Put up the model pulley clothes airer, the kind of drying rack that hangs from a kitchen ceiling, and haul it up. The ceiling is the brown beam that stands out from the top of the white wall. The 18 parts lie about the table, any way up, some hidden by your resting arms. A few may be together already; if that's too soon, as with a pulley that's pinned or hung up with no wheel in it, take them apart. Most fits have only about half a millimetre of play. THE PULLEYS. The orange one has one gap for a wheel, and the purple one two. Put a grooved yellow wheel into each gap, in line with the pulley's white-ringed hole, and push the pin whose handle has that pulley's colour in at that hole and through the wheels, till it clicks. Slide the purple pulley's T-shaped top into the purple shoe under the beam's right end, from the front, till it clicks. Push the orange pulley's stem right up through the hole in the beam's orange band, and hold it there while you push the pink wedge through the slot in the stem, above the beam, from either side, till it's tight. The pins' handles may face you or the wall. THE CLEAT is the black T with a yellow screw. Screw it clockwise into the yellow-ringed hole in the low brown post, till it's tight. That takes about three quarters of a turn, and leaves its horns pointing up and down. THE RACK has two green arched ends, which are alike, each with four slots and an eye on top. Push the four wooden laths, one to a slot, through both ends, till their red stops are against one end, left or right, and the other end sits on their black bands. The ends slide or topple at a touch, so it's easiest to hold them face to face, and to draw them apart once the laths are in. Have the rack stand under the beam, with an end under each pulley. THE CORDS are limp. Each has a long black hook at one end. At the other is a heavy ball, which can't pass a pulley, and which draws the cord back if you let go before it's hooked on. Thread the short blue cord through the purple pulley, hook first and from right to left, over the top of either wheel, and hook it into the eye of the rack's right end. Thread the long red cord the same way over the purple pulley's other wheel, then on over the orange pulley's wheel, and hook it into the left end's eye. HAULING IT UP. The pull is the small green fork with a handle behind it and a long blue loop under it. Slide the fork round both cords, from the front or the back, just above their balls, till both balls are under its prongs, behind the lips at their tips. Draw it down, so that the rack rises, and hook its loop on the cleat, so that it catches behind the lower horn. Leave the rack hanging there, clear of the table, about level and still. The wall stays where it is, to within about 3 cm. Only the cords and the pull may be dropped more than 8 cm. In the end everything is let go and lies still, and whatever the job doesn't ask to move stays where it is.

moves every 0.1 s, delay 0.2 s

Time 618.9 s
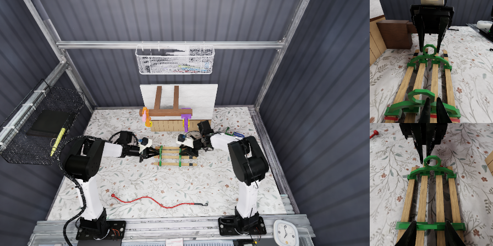C551 R495708366419558503503498600034 L468709365597525502502498400006

R498502499 L503499495498504496495
L502499495499503497495
L502498496
L502498497
L501499497
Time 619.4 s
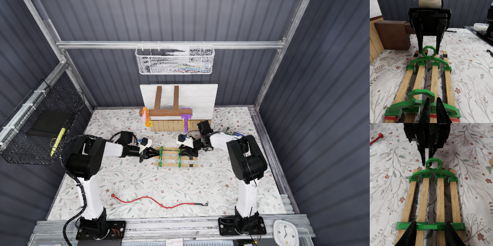C551 R494709365417556500501501600034 L468710364598522499500497400006

L501499498
hold
hold
hold
R499501502 L500501500
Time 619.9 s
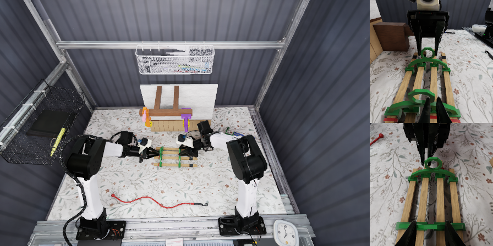C551 R494709365417556500501501600034 L468709364598521498499496400005

R498503502 L501502500
R499503502 L501503500
R500503502 L500503500
R501502502 L500503500
R501502502
R501502501 L500501501500500500514
R500502501 L500501501500500500510
